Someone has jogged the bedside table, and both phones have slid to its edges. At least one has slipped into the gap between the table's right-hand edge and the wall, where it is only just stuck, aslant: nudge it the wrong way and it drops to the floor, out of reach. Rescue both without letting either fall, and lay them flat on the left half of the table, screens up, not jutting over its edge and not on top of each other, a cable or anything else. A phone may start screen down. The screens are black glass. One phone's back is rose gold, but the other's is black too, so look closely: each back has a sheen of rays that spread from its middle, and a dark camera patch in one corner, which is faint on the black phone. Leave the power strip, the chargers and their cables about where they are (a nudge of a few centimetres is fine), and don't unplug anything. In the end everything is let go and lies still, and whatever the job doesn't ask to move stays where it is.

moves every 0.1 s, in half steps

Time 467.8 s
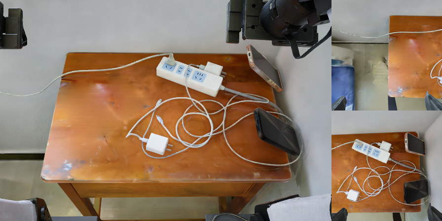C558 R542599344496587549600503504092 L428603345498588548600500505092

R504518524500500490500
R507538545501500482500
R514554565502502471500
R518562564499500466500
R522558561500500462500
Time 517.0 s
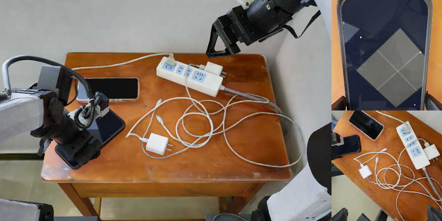C558 R534611349459590517572521566091 L454678334519596521575499434091

L498464498522498499500
L495462497524498498500
L493444497516498500500
L493426495506498501500
L481402493
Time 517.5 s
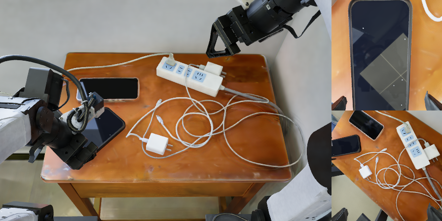C558 R534611349459590517572521566091 L453669330520594528575503435091

L471376507514500500500
L457370496516502500500
L450372487514504500500
L467408499514508500500
L488444512514510500500
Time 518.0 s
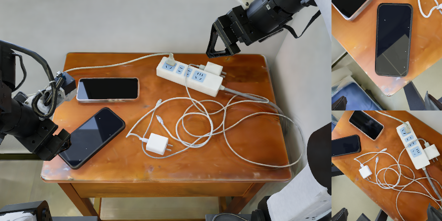C558 R534611349459590517572521566091 L444648326519593531578505437091

L502474512508510501500
L503480508506506499500
L502480510506504499500
L502480510
L501484508
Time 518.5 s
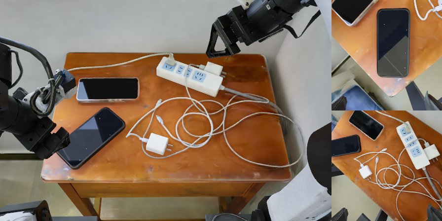C558 R534611349459590517572521566091 L444646327521592533575507434091

L501492504
hold
hold
hold
hold
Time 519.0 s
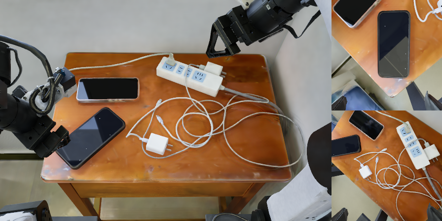C558 R534611349459590517572521566091 L444646328521592534575507434091

hold
hold
hold
hold
hold
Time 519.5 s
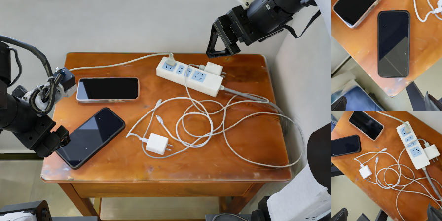C558 R534611349459590517572521566091 L444646328521592534575507434091

hold
hold
hold
hold
hold
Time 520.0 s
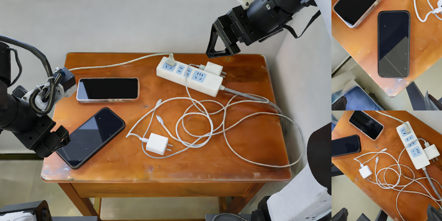C558 R534611349459590517572521566091 L444646328521592534575507434091

done
